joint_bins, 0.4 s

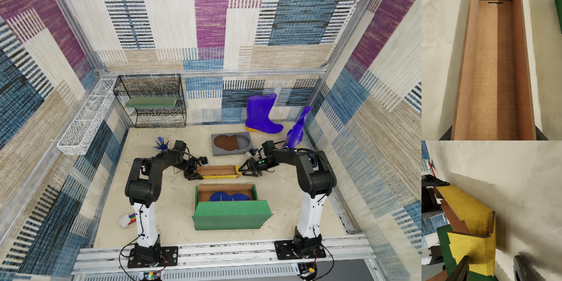R joints 7 118 69 -29 -56 15, 364 -119 30, 0 83 -56, -3 -55 -83, 44. L joints -13 118 75 -34 42 71, 372 103 23, 1 -69 -73, -100 -1 0, 60. Camera -104 67 878, 63 -2 -77, -4 -100 -1

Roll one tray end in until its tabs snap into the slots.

146 123 146 113 158 144 87 128 128 128 128 128 128 162
